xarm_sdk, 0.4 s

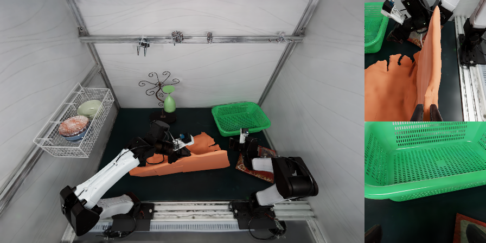R 383 -305 88, 89 -4 -45, -5 -100 1, 94. L 179 31 281, 7 -85 -53, -100 -8 1, 9. Camera -152 63 881, 66 -1 -75, -1 -100 0
right.set_servo_cartesian([383.1, -304.5, 87.8, 179.3, -63.0, -2.1])
right.set_gripper_position(850)
left.set_servo_cartesian([178.6, 31.3, 280.5, 179.3, -58.2, -84.6])
left.set_gripper_position(82)

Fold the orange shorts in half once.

right.set_servo_cartesian([383.2, -304.5, 87.9, 179.3, -63.0, -2.0])
left.set_servo_cartesian([220.2, 31.0, 289.4, 177.9, -59.3, -86.1])
left.set_gripper_position(0)
